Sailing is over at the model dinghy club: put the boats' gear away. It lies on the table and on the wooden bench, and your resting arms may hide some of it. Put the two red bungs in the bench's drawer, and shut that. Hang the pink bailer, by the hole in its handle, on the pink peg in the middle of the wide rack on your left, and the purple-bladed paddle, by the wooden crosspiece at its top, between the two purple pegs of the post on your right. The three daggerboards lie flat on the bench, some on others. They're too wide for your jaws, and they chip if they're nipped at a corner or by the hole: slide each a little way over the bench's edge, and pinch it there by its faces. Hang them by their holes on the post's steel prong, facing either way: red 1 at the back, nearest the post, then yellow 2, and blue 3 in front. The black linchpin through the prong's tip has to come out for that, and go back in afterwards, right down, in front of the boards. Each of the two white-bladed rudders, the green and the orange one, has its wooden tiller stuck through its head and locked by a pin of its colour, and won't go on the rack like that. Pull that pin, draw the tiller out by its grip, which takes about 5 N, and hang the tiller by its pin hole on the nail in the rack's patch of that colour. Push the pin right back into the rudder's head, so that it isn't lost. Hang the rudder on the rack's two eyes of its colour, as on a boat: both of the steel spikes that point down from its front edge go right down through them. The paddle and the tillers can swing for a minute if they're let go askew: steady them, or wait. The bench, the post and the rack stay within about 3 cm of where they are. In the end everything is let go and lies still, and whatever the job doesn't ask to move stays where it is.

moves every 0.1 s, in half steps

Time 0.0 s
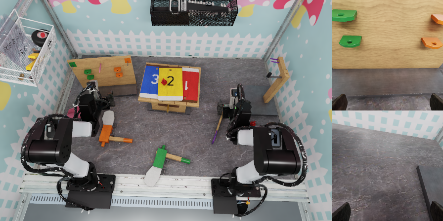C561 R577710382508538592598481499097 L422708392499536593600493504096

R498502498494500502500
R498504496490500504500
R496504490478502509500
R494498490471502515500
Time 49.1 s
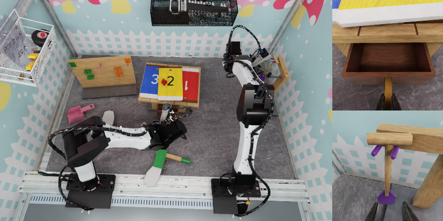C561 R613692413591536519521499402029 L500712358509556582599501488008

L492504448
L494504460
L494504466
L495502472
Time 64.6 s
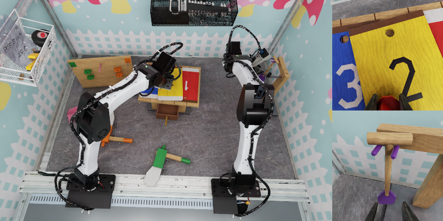C561 R613692413591536519521499402029 L498695398516582554595501470026

L498502496
L498502496
L498502496
L498502494
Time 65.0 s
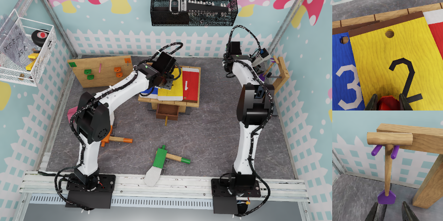C561 R613692413591536519521499402029 L498695398517582555595501470026

L498502494
L498502496
L498502494
L498502494
L498502494
L498502494
L498502494
L498502494
L496502496
L496502496
L494502496
L496502496
L496502496
L496502496
L496494496
L496486498
L497468488496500500490
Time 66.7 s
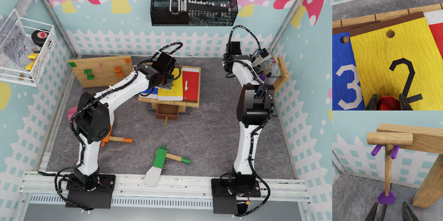C561 R613692413591536519521499402029 L498695398516582555596500471026

L499452478494498500490
L500442452488496501490
L501438432484494499490
L501448430484494499490
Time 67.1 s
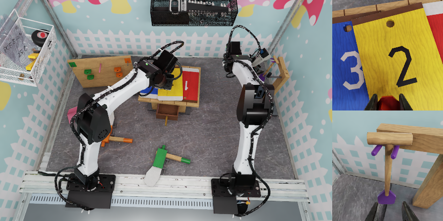C561 R613692413591536519521499402029 L498692392513586549596501473026

L494450418482492499490
L490444412482490497490
L490436404482488497490
L495438428490492494490
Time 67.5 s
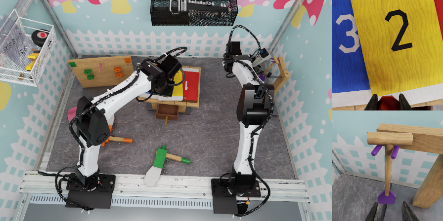C561 R613692413591536519521499402029 L497690380508592539597502477026

L495452426488490495490
L491468426484488497490
L491476428484488499490
L493494440486490499490
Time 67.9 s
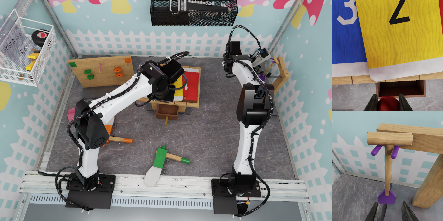C561 R613692413591536519521499402029 L496689371504594533598502482026

L494504454490492498490
L492508466492494498490
L499502476494496496490
L503494482498496494490
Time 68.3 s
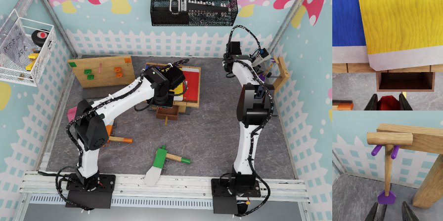C561 R613692413591536519521499402029 L495694366500596528599504486026

L507490488500498492490
L508492490500498492490
L510490492500500492490
L510490494502500492490
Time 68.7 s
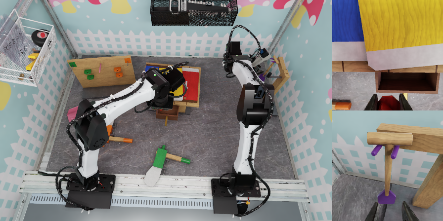C561 R613692413591536519521499402029 L494697365499597526599504488026

L510490494502500492490
L510486496502502492490
L510478496502502492490
L510476496502502492490
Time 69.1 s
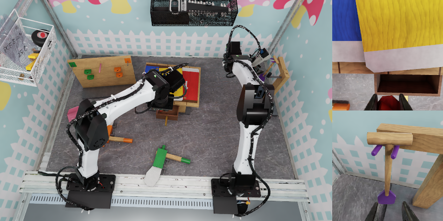C561 R613692413591536519521499402029 L494699365499597526599504488026

L510476496502502492490
L510476496502502492490
L508476496502502494490
L508476496502502494490
L508476496502502494490
L508476496502502494490
L508476496502502494490
L508476496502502494490
L508476496502502494490
L506476498504502494490
L504478498504500494490
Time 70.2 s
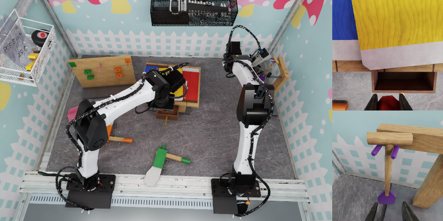C561 R613692413591536519521499402029 L495697365501597526599502487026

L502484500
L500492500
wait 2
L500502502
L502506504
L502512506
L502518510
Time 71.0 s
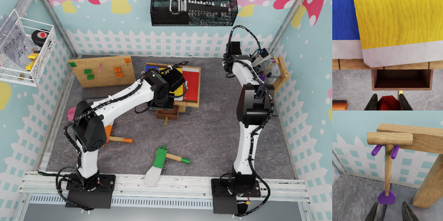C561 R613692413591536519521499402029 L496696365503596527599501487026

L502524510
L500530510
L498528508
L498530510
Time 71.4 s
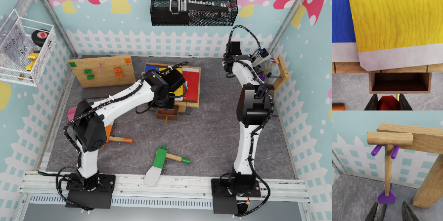C561 R613692413591536519521499402029 L497697365504596528599499487026

L498532510
L496538510
L496542510
L497542512
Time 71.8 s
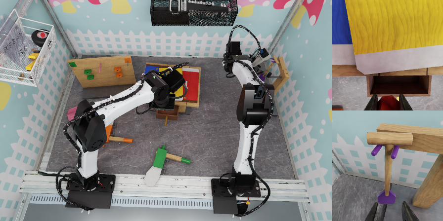C561 R613692413591536519521499402029 L497698366505596528599499487026

L497544512
L497546514496502504490
L495550512496502506490
L493552514496502506490
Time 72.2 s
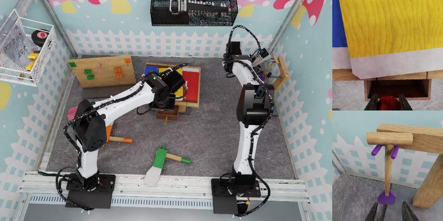C561 R613692413591536519521499402029 L498700366506596529599498487026

L493552512494500506490
L493554512494500506490
L493556512494500506490
L492558510494500508490
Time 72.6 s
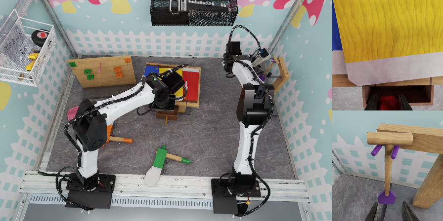C561 R613692413591536519521499402029 L498702367506596529599497487026

L490556510494500508490
L490554508496500508490
L490552508496500506490
L490548508496500506490
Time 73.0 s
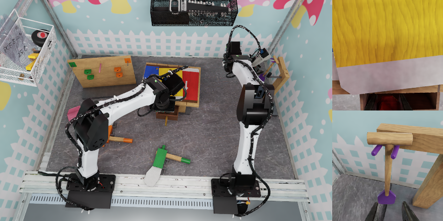C561 R613692413591536519521499402029 L498705367506596528599498487026

L492540510496500506490
L490536508496500506490
L490536508496500508490
L490536508496500508490
L488536509496500508490
L488536509496500508490
L490536508496500508490
L490536508496500508490
L490536508496500508490
L490536508496500508490
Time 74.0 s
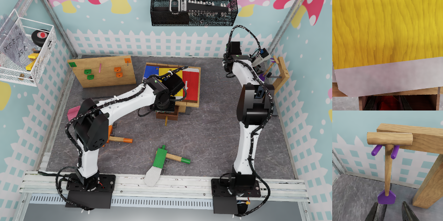C561 R613692413591536519521499402029 L498705367506596528599498487026

L490536508496500508490
L488532507496500506490
L490520504
L494508502
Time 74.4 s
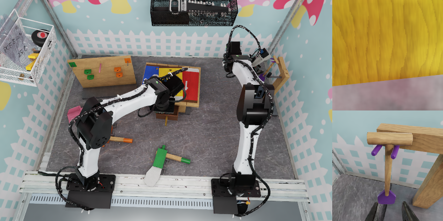C561 R613692413591536519521499402029 L497709368503596526599500487026

hold
hold
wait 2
L498502500500500502514
L498502500500500502510
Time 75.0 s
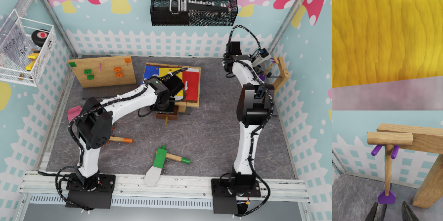C561 R613692413591536519521499402029 L497709368504596527599500487031

L498502500500500502509
hold
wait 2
R488500491500500502500 L498496500
R475500481500498504500 L498490500
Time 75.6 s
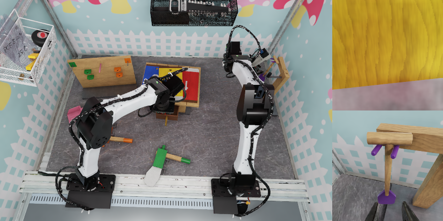C561 R613692413591536519521499402029 L497710368503596527599500487036

R452502462498498508500 L498478498
R434498447498498510500 L498468496
R429482443503498512500 L500462498
R431476435505498514500 L502454496
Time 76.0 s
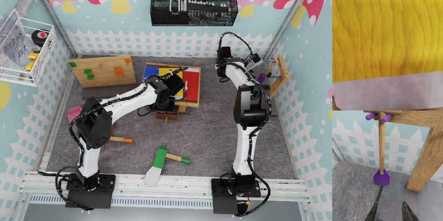C561 R603695407589540520524497403029 L497707368502596526599501487036

R437482427501500518500 L500450492
R438492421499502518500 L500444490
R459494440499504514500 L500454490
R469504431497504518500 L498452490
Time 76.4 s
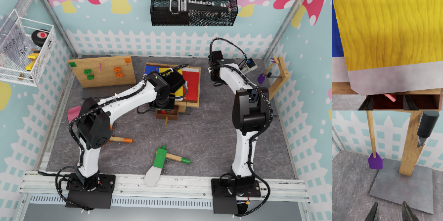C561 R594695399586545521525499403029 L496703368502597526599502487036

R476510419495502524500 L497452488
R474514407493502530500 L497446488
R474512405494500534500 L499448488
R474518409496500536500 L499452488
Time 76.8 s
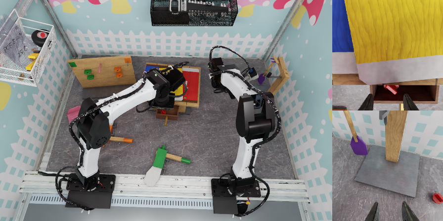C561 R591698386580557519524498403029 L496700367501597525599502487036

R478530405492500538500 L501456488
R481522433495500530500 L501458488502498494500
R485524437495502532500 L504462490504498494500
R489530432496502534500 L504466490504498494500
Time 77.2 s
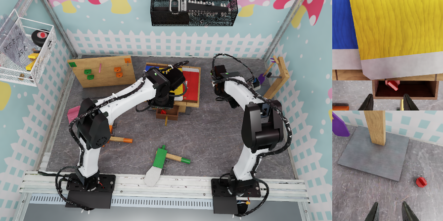C561 R588702375571568516525497403029 L495699367500597525599503487036

R492536420494502538500 L506466492504498494500
R511540427496502538517 L506466492504500494500
R525546441496502538517 L506466492504500494500
R530550455496502536509 L506468492504500492500
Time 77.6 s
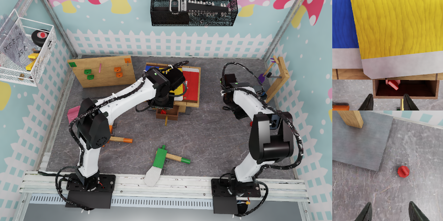C561 R592709363559580511522497402045 L495699367500597525599503487036

R531548471497498530511 L506468492504500492500
R525538485499496526511 L506468492504500492500
R522530493501494522506 L508468494504500492500
R518520497503494518500 L508468492504500492500
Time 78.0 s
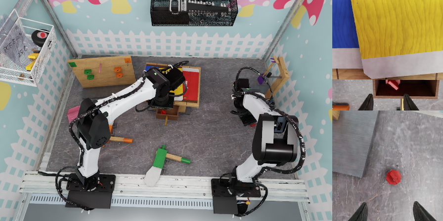C561 R598716359550586507520497402056 L495698367500597525599503487036

R514518497503494514500 L508468494504500494500
R510514496503494512500 L506468494504500494500
R506508496502496510500 L506468494504498494500
R506506496502496508500 L506472494504498494500
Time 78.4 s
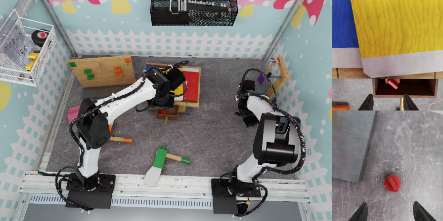C561 R600718358546589508521498402056 L495698367500597525599503487036

R506506496502496508500 L506472494504498494500
R508510492502498508500 L506472494504500494500
R510510492502498508500 L506472494504500494500
R506506494502498506500 L506472494504500494500
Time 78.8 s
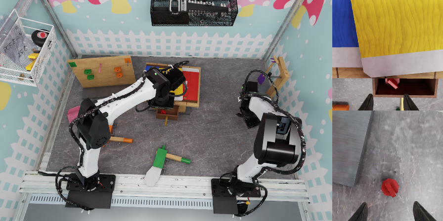C561 R602720358544590508521498402056 L495698367500597525599503487036

R502502496502498506500 L506472494504500494500
L506472496504500494500
R498500496 L504474496504500494500
R498500494 L502480498502498494500
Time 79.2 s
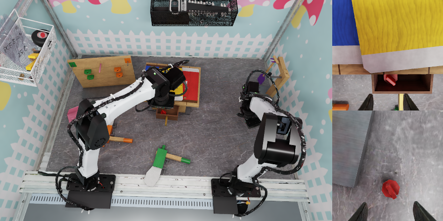C561 R602720358543590509522499402056 L496696366502597526599502487036

R498498494 L502488498
R498498494 L502492498
R498498494 L502494498
R498498494 L502494498
R498498494 L502494498
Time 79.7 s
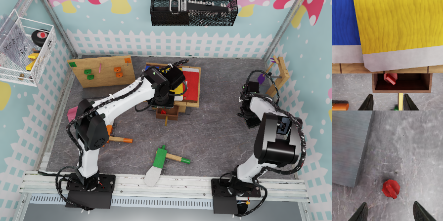C561 R602721358542590509522499402056 L496695366502596526599501487036

R500498494 L502494498
R500498496 L502494498
L502494498
L502494498
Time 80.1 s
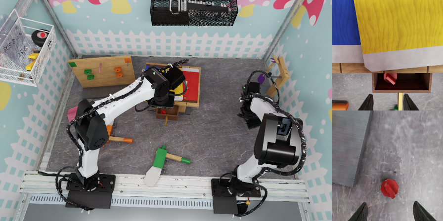C561 R602721357542591509522499402056 L496695366502596526599501488036

L502494500
L502494500
L502494500
L502496498
L502496498
L500496500
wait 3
L500496500
hold
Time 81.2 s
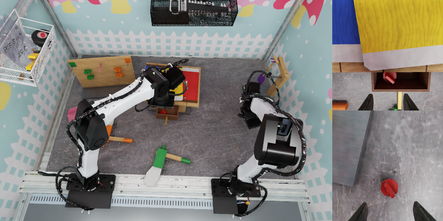C561 R602720357542591509522500402056 L496695366503597526599500488036

hold
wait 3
R502504500
R504510500
R510520504
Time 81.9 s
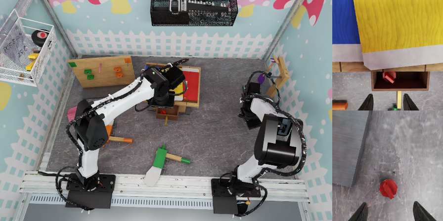C561 R602721357542591509522500402056 L496694366503596526599500487036

R514528505
R512524507
R510532508
R508532508
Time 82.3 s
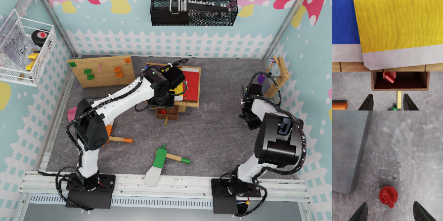C561 R604723357542590510521501402056 L496694366503596526599500487036

R508534506
R506528506
R506526506
R506528506
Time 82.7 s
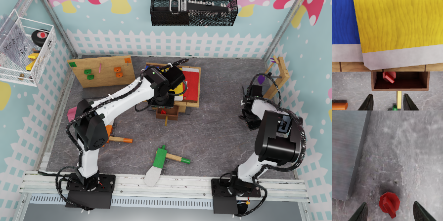C561 R606726358542590510522501402056 L496694366503596526599500487036

R508530504
R506528504
R504524504
R502520504
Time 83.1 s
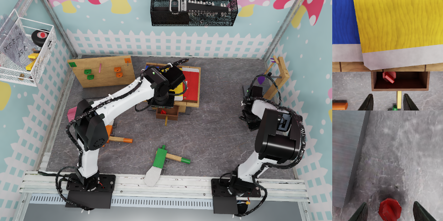C561 R607728358542590510522501402056 L496694366503596526599500487036

R500518502
R500516500
R500516498
R500516498
R500516498
R500516498
R500516498
R498516498
R498516498
R498516498
R498514500
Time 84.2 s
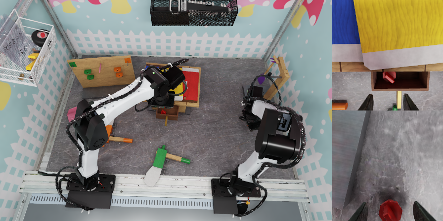C561 R607728358542590510522501402056 L496694366503596526599500487036

R500514500
R500512500
R500508502
R500508502
R500508500
R500508500
R500508500
R500508500
R500508500
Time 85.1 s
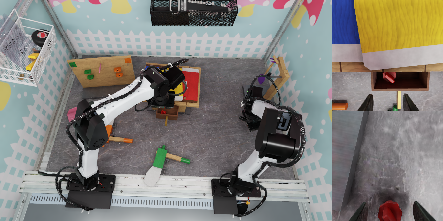C561 R607729358542590510522500402056 L496694366503596526599500487036

R500508500
R500504500
R500502502
hold
hold
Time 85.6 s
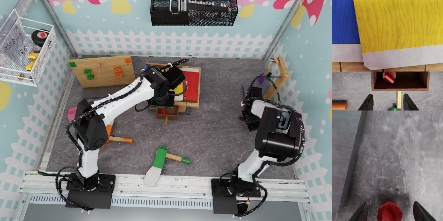C561 R607730358541591509522500402056 L496694366503596526599500487036

R500500502500500498460
R500500502500500498460
R500500502500500498463
R500498500500500498475
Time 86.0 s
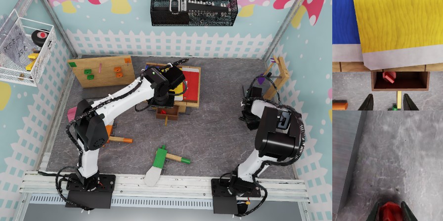C561 R607730358541591509522500402027 L496694366503596526599500487036

R500498502500500498475
R500498500500500498475
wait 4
R502490500 L486498497504500500500
R502480500 L472496493508500498500
R492464496500498500490 L445492488514498493500
R482448497502494500490 L427486487520498491500
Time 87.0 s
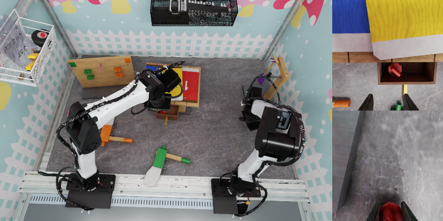C561 R606729357541591508522499402027 L491694362505596527599499487036

R478440497502492500490 L428484499522496491500
R460436498504486502490 L426484507526496489500
R446440490502484502490 L428488507526498489500
R431444483500480504490 L420494502526498491500
